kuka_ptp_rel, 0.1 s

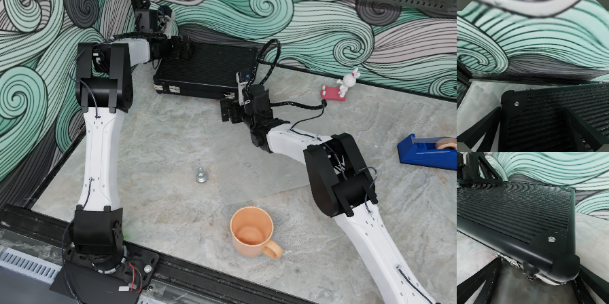R joints 44 164 126 15 10 5, 544 175 14, 78 51 -37, 54 -84 0, 96. L joints 15 147 116 -3 19 0, 667 419 67, 84 -12 -52, -3 -98 18, 96. Camera -133 -1 703, 56 18 -81, 30 -95 0

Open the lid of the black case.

R: PTP_REL {A1 0.03, A2 0.06, A3 0.13, A4 -0.10, A5 0.03, A6 0.01}
L: PTP_REL {A1 -0.03, A2 0.03, A3 0.10, A4 -0.05, A5 -0.13, A6 0.07}
